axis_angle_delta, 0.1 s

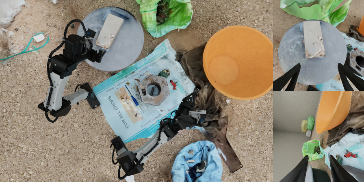R 540 -141 280, 89 40 -22, -9 -32 -94, 52. L 237 354 354, 66 29 -69, 45 -89 5, 94. Camera 243 -34 1121, 6 10 -99, 85 -53 0

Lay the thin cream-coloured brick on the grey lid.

right position: 0.0 0.0 0.0; rotation: -0.09 -0.98 0.18 0.1; gripper: 5.2
left position: 0.3 1.7 0.3; rotation: 0.61 -0.13 0.78 4.2; gripper: 9.4
